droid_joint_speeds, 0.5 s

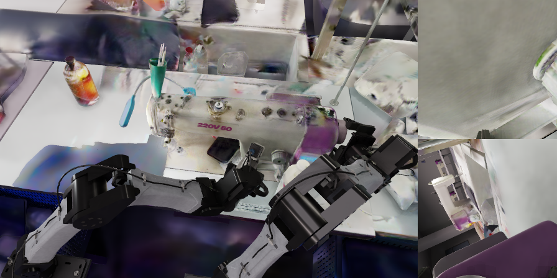R joints -48 116 77 -2 -56 71, 433 -504 140, 90 24 -36, -41 18 -90, 92. L joints -65 136 90 15 -37 -19, 344 -276 65, 83 -38 -40, -41 -91 0, 0. Camera -101 -206 809, 57 8 -82, 14 -99 0

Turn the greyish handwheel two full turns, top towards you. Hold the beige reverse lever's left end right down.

[0.10, 0.27, 0.94, -1.49, 0.46, -0.40, 0.00, 0.00, 0.00, 0.00, 0.00, 0.00, 0.00, 1.00]
